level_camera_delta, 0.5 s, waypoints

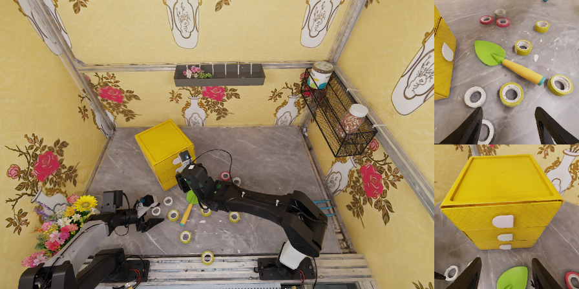R -134 678 440, -49 44 75, 84 2 54, 58. L -250 807 323, 78 53 35, 40 1 -92, 64. Camera 885, -1 76 65, 100 2 0

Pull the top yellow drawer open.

R487490501502499500499 L500499501500500500499
